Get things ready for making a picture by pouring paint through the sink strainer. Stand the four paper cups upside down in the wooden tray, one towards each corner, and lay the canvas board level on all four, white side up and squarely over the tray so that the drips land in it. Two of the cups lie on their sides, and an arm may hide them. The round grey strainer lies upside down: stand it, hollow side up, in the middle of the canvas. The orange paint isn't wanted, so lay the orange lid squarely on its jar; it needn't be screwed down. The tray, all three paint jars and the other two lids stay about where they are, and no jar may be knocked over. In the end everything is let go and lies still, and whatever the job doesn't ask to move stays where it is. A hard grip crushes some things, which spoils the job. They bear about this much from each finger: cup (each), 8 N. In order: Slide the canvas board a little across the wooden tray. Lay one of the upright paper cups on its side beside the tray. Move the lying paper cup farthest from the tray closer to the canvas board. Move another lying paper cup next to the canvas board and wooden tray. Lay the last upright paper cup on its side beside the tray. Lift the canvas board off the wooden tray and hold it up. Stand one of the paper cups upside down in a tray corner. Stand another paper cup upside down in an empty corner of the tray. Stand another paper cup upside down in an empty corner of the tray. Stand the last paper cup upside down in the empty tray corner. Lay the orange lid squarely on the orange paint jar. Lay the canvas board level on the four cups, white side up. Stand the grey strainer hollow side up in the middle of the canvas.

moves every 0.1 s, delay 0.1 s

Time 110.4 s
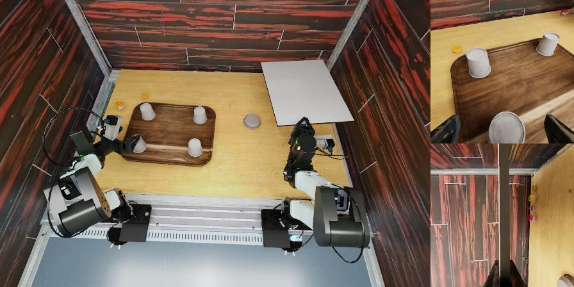C560 R589671377536504593500600496009 L416689374542546578590491457087

L439500521459459502500
L434501526463460506500
L432505532469461508500
L431506535474463510500
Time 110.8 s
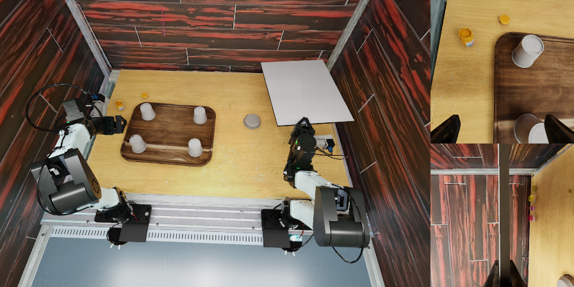C560 R589671377536504593500600496009 L399687386513575565599485497087

L439514526476467510500
L448520517476471509500
L462493522492479508500
L472462533508486508500
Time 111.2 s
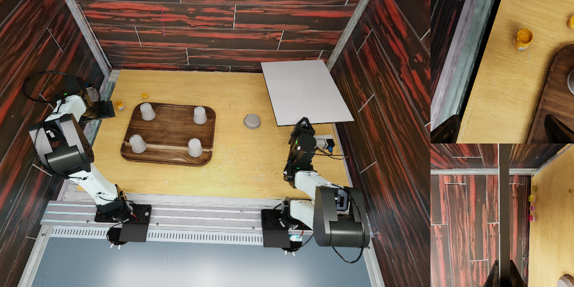C560 R589671377536504593500600496009 L382693397489589544596497529087

L483455527513492507500
L489464520511495505500
L494480509506497503500
L496484506505498503500
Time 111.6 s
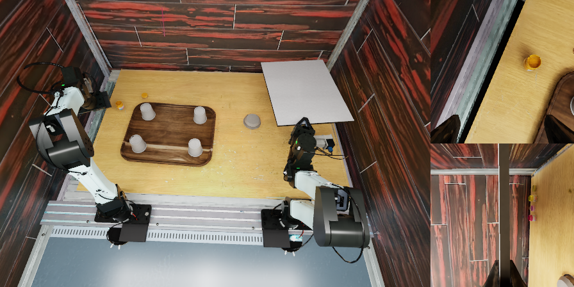C560 R589671377536504593500600496009 L378687404482586548593499536087

L496484506505498503500
L496484506504499503500
L496485506504499503500
L497485505504499503500
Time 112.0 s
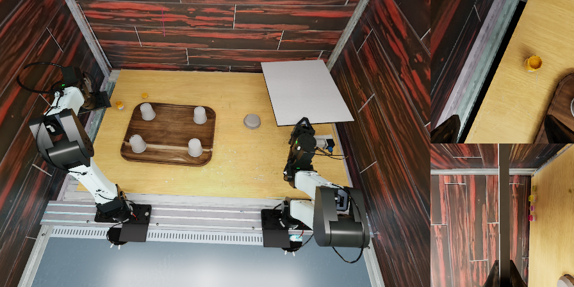C560 R589671377536504593500600496009 L377686404481586548593500537087

L498490503503500502500
L499493501
L500496501
hold
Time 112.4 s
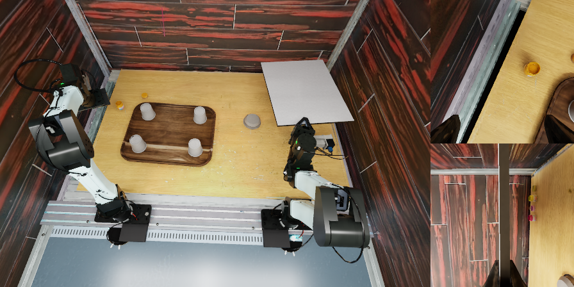C560 R589671377536504593500600496009 L377683405479584550593500537087

hold
hold
L504504505499501499462
L508509509498503499462
L520520522495506498479
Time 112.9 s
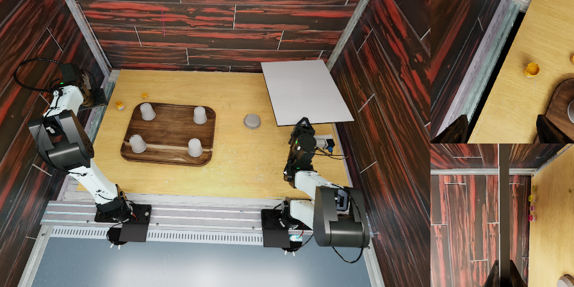C560 R589671377536504593500600496009 L377682406479583551593500537061

L530536531490509496500
L539550539486512495500
L543557537483512494500
L544557533481512495500
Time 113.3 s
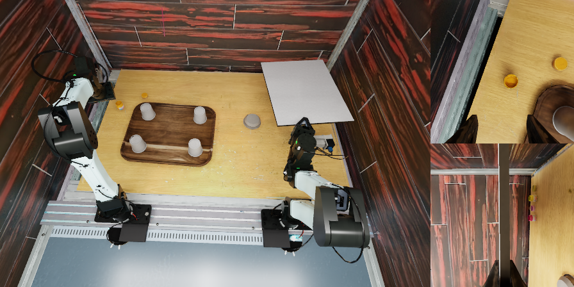C560 R589671377536504593500600496009 L387687418486585551596500526051

L545555531481511495500
L544550529482510496500
L543548526482510497500
L536552512479508497500
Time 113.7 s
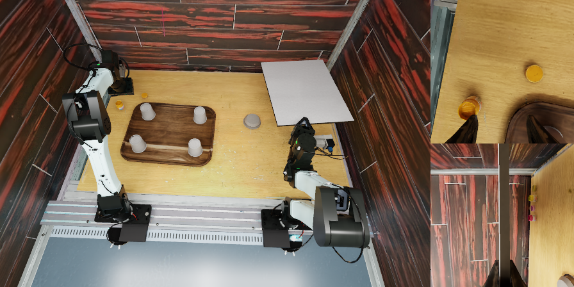C560 R589671377536504593500600496009 L402697434494590544599500513051

L529557498476506497500
L520529503487504498500
L515496517500503500500
L508487513503502500500
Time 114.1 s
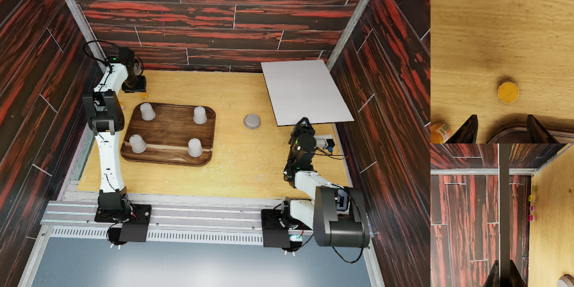C560 R589671377536504593500600496009 L412703443497593537600500506051

L505495507
L502517494495500499500
L500525490492500499500
L500525490492500499500
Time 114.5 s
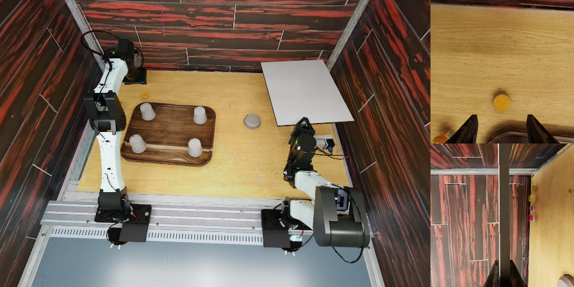C560 R589671377536504593500600496009 L413695448498589545600500504050

L500525490492500499500
L500524491493500499500
L500522492493500499500
L500517493495500500500
L501509496
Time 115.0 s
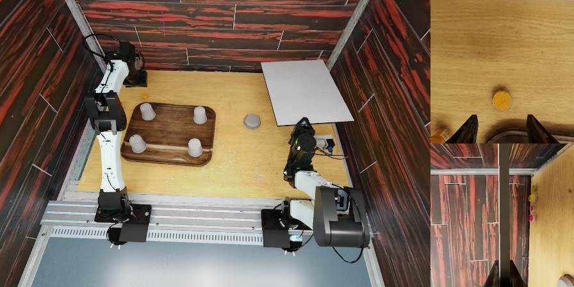C560 R589671377536504593500600496009 L413700446498591541600500504050

hold
L500495502
L500493503
L500494503
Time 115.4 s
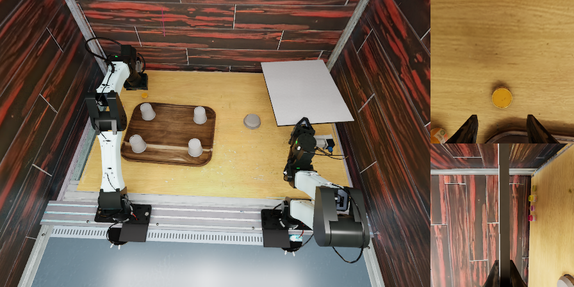C560 R589671377536504593500600496009 L413703445498592538600500504050

L500494503
L500494503
L500494503
L500494503
L500494503
L500494503
L499498506503500500494
L499501509504500500494
L499513512506500500500
L499526513505500500500
L499534512505500500500
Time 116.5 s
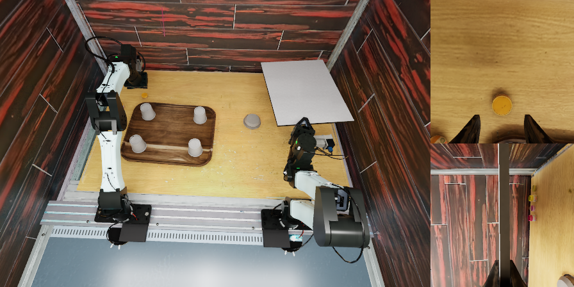C560 R589671377536504593500600496009 L413704447498591542600500504045

L499531514506500500500
L500532503501500500500
L500533490494500499500
L501528487493500499500
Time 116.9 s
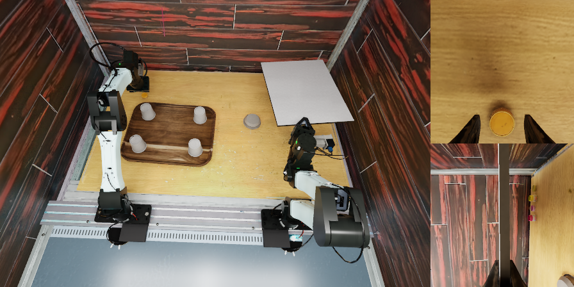C560 R589671377536504593500600496009 L413709450498589546600500504045

L501524489493500499500
L501522490494500499500
L500520491494500499500
L500520491494500499500
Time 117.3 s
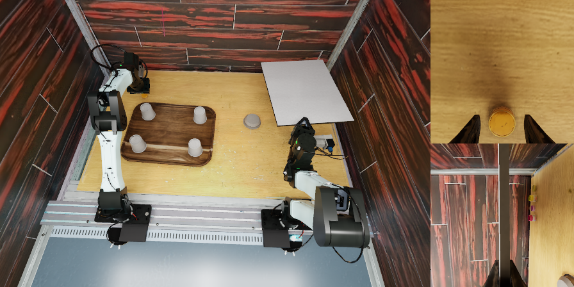C560 R589671377536504593500600496009 L413711449498589545600500504045

L501520491494500499500
L500519491495500499500
L500515493496500500500
L500509495
L500503499
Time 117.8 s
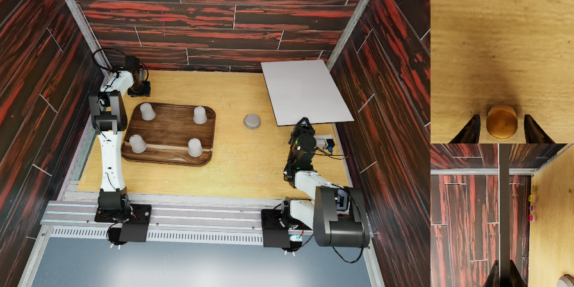C560 R589671377536504593500600496009 L413716447498591541600500504045

hold
hold
hold
L500499500500500500481
L500498501500500500481
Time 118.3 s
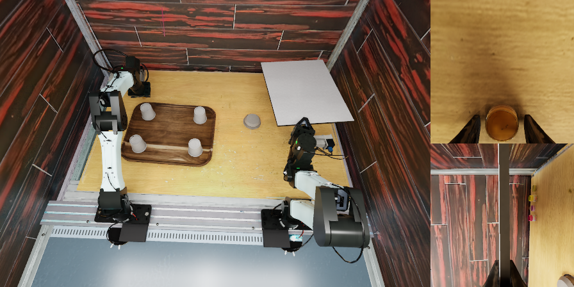C560 R589671377536504593500600496009 L413717447498591540600500504041

L500498501500500500489
L500498501500500500494
L500498501500500500494
L500498501500500500494
L500493498499500500504
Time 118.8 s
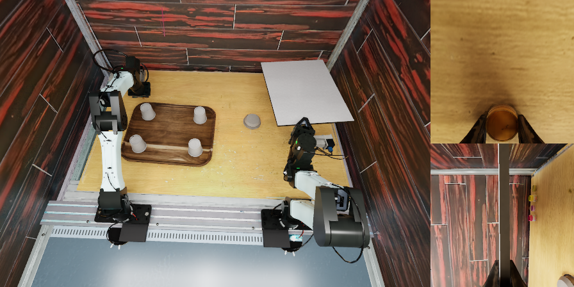C560 R589671377536504593500600496009 L413717446498592540600500504032

L500487496498500500500
L496470492
L491455489501499500500
L478443481505496500500
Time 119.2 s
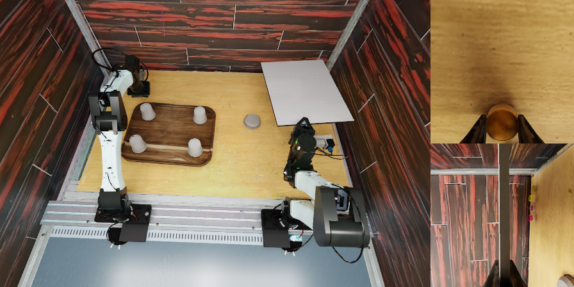C560 R589671377536504593500600496009 L413715444498593537600500504032

L466427476510493501500
L451429467512489501500
L444440465513487502500
L450461471512489502500
